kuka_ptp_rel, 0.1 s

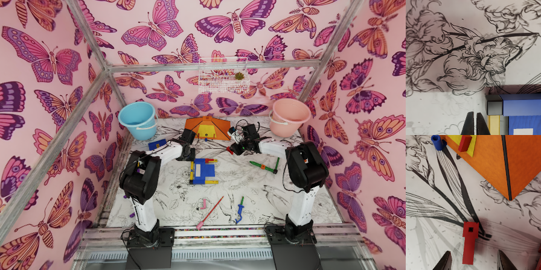R joints 20 113 70 -10 -12 -17, 445 -110 62, 48 40 -78, 64 -77 0, 41. L joints -24 107 70 -31 -7 -19, 388 159 54, 37 -3 -93, -4 -100 1, 2. Camera -118 65 872, 63 0 -78, -2 -100 -2

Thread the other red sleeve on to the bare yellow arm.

R: PTP_REL {A1 0.34, A2 0.85, A3 0.17, A4 0.72, A5 0.44, A6 0.83}
R: GRIP(41.7)
L: GRIP(2.5)
